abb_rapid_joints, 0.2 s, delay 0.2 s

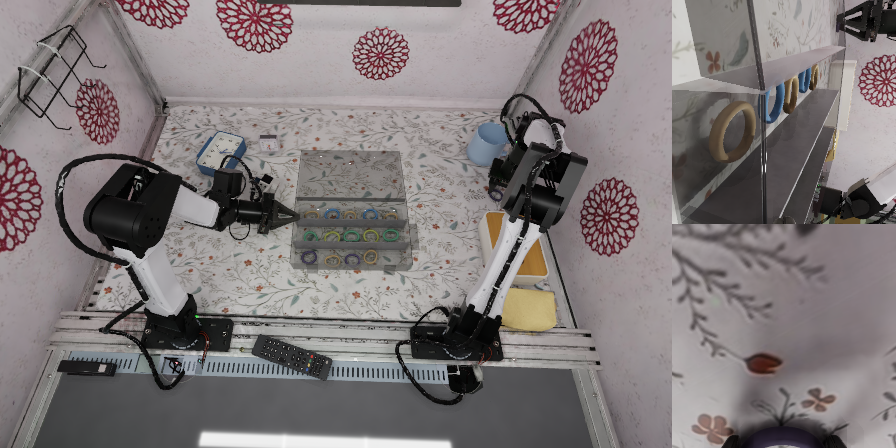R joints -23 136 111 -67 0 1, 419 -478 13, -1 0 -100, -39 -92 0, 37. L joints -13 106 36 24 62 -47, 292 81 54, 11 -94 -33, 3 -33 94, 0. Camera -178 -43 831, 50 2 -86, 3 -100 0
T_ROB_R: MoveAbsJ [-22.9,135.8,111.0,-67.0,0.0,0.7], vmax, fine, tool0;
T_ROB_R: g_MoveTo 37.1;
T_ROB_L: MoveAbsJ [-13.2,105.9,35.6,24.2,62.2,-46.9], vmax, fine, tool0;
T_ROB_L: g_MoveTo 0.0;

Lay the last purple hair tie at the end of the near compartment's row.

T_ROB_R: MoveAbsJ [-22.7,134.9,119.0,-76.5,0.2,0.7], vmax, fine, tool0;
T_ROB_R: g_MoveTo 27.6;
T_ROB_L: MoveAbsJ [-13.1,106.1,35.2,22.7,60.5,-46.4], vmax, fine, tool0;
